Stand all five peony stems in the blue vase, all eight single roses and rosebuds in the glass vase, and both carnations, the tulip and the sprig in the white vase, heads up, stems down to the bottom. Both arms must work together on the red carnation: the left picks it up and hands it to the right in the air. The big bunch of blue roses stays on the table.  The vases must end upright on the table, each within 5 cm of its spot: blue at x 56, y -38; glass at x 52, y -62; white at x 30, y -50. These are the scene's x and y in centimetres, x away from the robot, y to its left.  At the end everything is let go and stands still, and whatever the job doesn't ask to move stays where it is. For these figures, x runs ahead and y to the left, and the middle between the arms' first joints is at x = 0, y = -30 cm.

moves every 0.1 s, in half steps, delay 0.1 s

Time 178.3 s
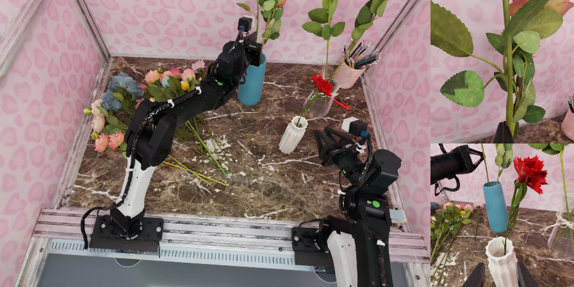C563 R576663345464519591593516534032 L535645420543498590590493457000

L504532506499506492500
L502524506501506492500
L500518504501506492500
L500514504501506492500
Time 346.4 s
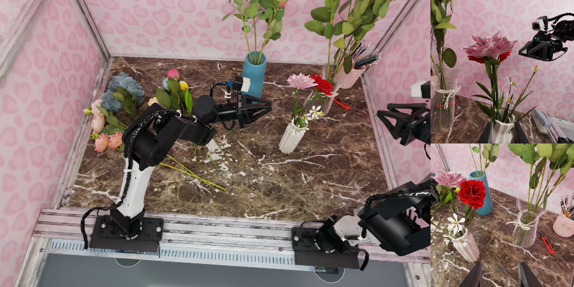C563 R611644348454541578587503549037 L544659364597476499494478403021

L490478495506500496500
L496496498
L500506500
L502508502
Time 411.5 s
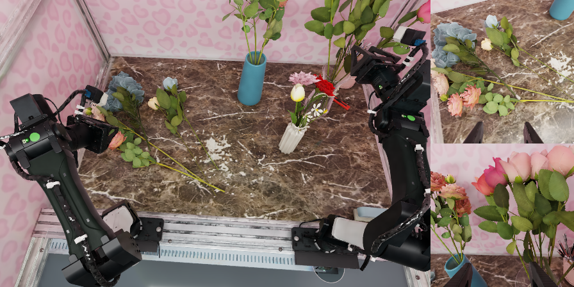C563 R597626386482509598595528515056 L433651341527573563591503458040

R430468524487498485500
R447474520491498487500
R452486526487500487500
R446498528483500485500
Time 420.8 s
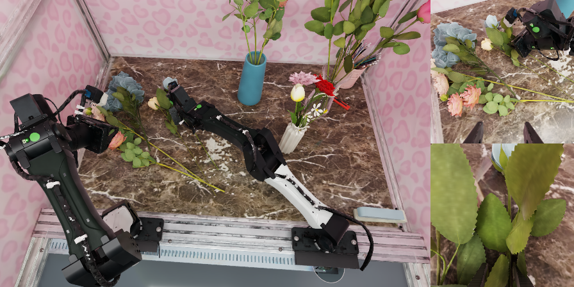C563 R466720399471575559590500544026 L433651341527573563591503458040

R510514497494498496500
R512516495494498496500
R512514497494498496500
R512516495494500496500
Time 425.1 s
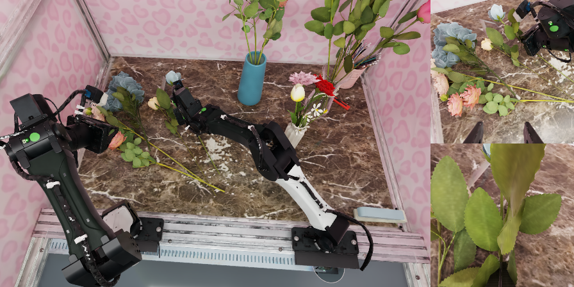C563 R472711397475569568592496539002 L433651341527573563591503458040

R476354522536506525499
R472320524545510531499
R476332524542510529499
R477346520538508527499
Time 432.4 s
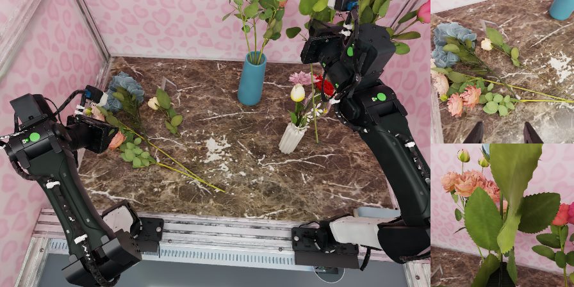C563 R558604384482509598598504518002 L433651341527573563591503458040

R556450494520498502499
R549448490522496502499
R552444492524496504499
R566442497524496504499
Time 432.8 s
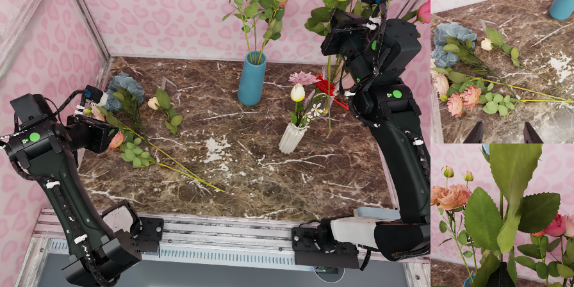C563 R571598386484499599599505516002 L433651341527573563591503458040

R554452496520498504499
R548452500520496504499
R549450506523496506499
R561446509527498508500
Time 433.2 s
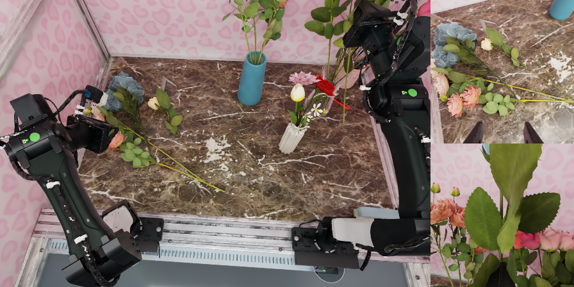C563 R583593388486491599599504514002 L433651341527573563591503458040

R552446504525498508499
R548436500531498508500
R550428502539500509500
R550428502541502509499
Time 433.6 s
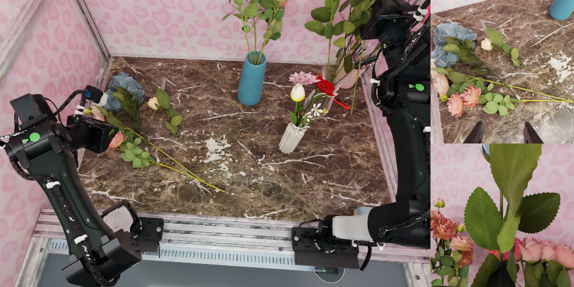C563 R592590392490482598599506512002 L433651341527573563591503458040

R534438503547506510500
R512446501553508512500
R496460502559510513499
R489480511559512515499
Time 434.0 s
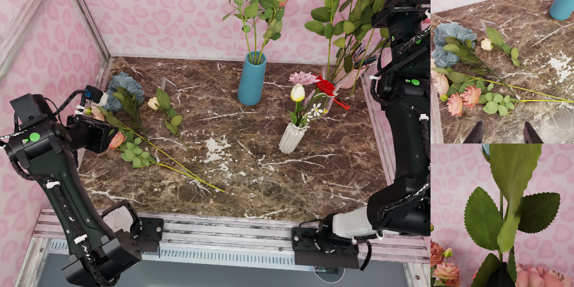C563 R598584395494462592599508509002 L433651341527573563591503458040

R512490529547512516500
R539490537537512513500
R555492534525510510500
R558486524521506508500
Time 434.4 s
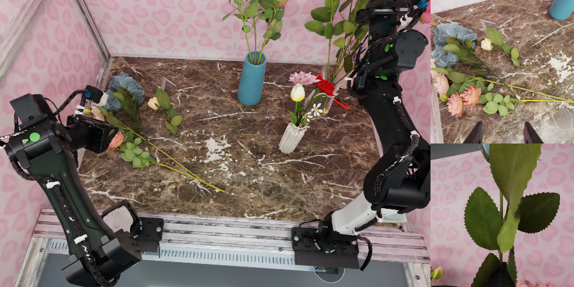C563 R599588405500445584599511507002 L433651341527573563591503458040

R540498503515504507500
R522516494510500505499
R510540495504498506500
R510568503499498508499
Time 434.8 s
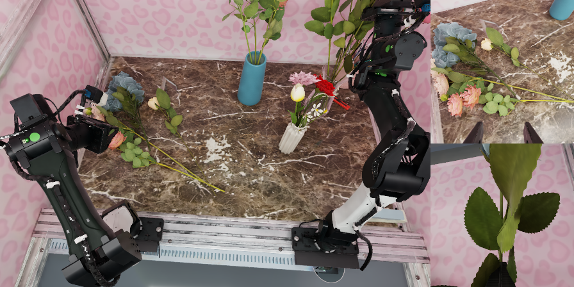C563 R605589406503439579599512505002 L433651341527573563591503458040

R513588511493498509500
R517596515491498511499
R519596513491500511500
R517592511493500511499
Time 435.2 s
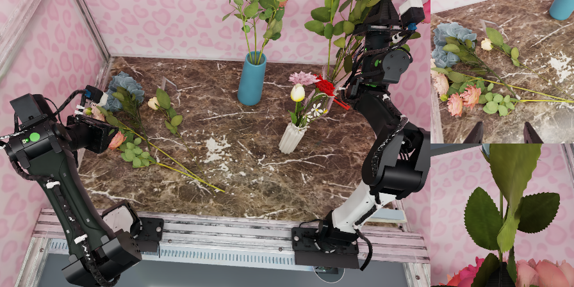C563 R605602408503442581599514506002 L433651341527573563591503458040

R514568505495500508500
R514568505497500510499
R516572503495500510499
R516568505495500510500
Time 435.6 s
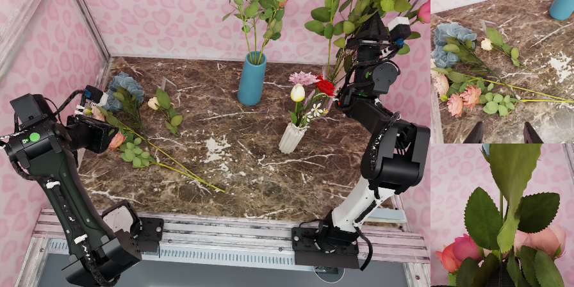C563 R606615409504444583598517507002 L433651341527573563591503458040

R519580509493500513500
R519576507493502513499
R516572505493502511500
R516566505493502511500
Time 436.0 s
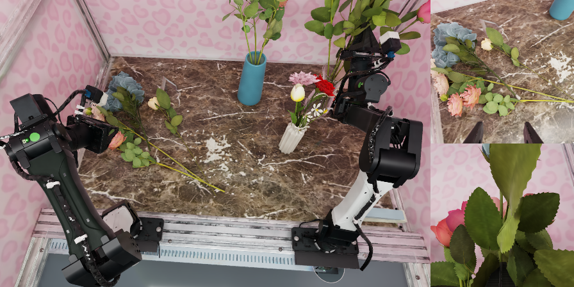C563 R608628410506448585598521506002 L433651341527573563591503458040

R514552503497502508500
R514546501497502508500
R512540501497502508500
R514536501495502508500
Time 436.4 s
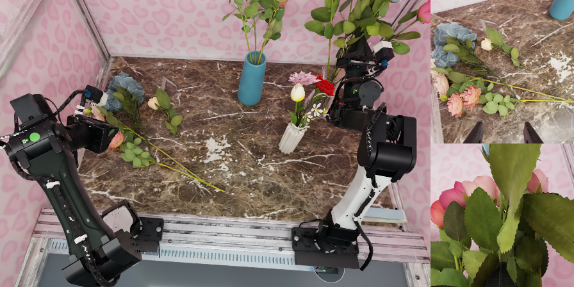C563 R608634410507448585597522506002 L433651341527573563591503458040

R512526501497502508500
R512528503494502506499
R512530505494502506500
R512534505492500507500
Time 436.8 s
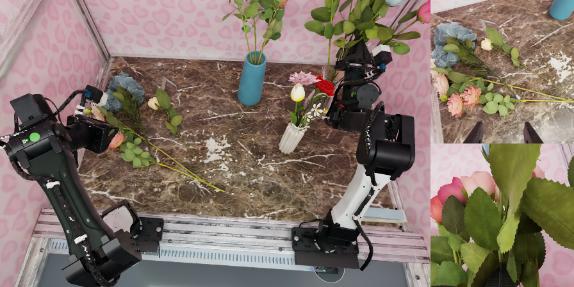C563 R608636410507448585597523506002 L433651341527573563591503458040

R512536505492500507500
R512532505492500507500
R508524503494500506500
R506520504494500506500
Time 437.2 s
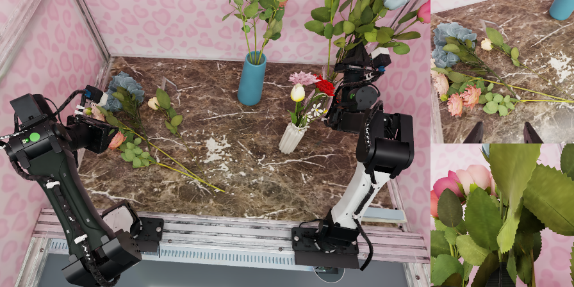C563 R609639410508449586597524506002 L433651341527573563591503458040

R506516504494500504500
R506518504494502504500
R506518504494502504499
R506516504494502504500
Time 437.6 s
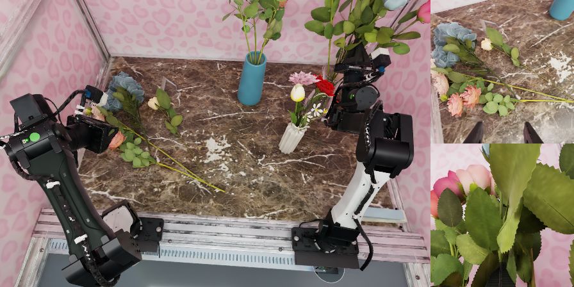C563 R609639410508449586597524506002 L433651341527573563591503458040

R506512504494500504500
R504508504
R502508504
R500506504
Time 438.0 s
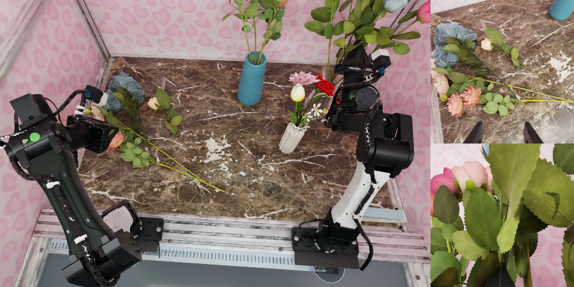C563 R610640410509450586596526505002 L433651341527573563591503458040

R500504502
R498504502
hold
hold
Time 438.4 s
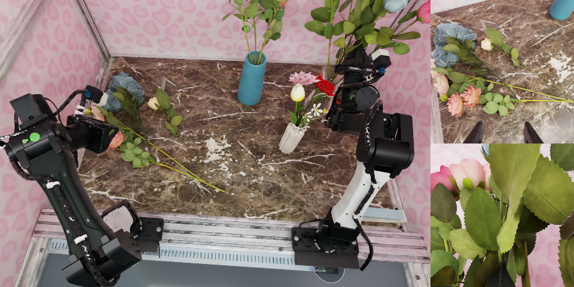C563 R610641411509451587596526505002 L433651341527573563591503458040

hold
hold
hold
hold
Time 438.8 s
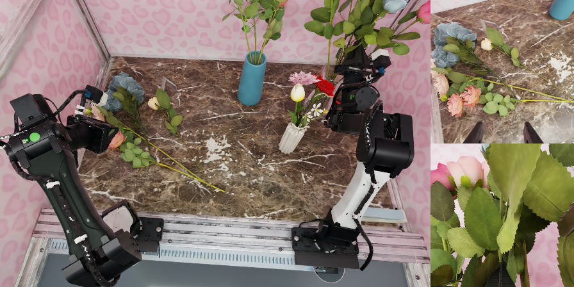C563 R610642411509452587596527505002 L433651341527573563591503458040

hold
R500496498502500500540
R500496498502500500540
R500494498502502498531
R500492498502502498507
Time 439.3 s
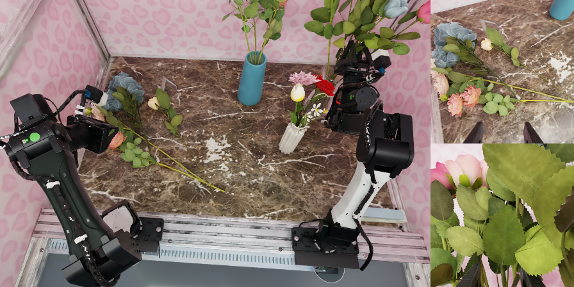C563 R611642411509452587596528505042 L433651341527573563591503458040

R500494498
R500494498
R500494498
R502494498
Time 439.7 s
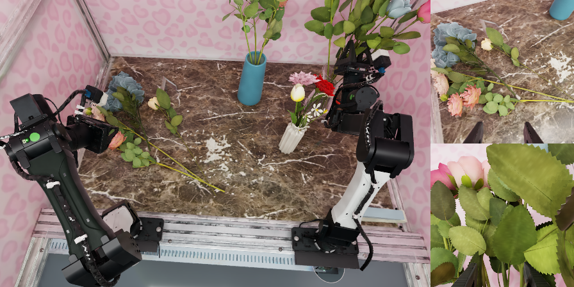C563 R611642411509452587596528505046 L433651341527573563591503458040

R503490484
R502488468500502498500
R500480444498502496500
R500464424498500496500
R501454416500500496500
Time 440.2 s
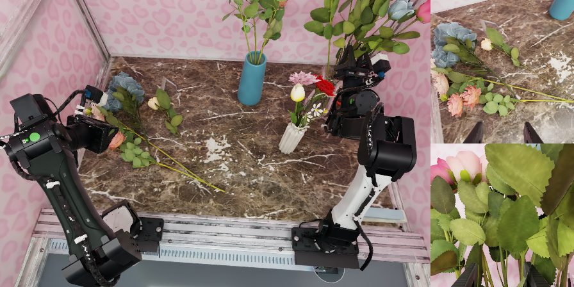C563 R610644406510456589596529503046 L433651341527573563591503458040

R500456424500500496500
R496472444
R495486458494496498500
R496496468494496498500
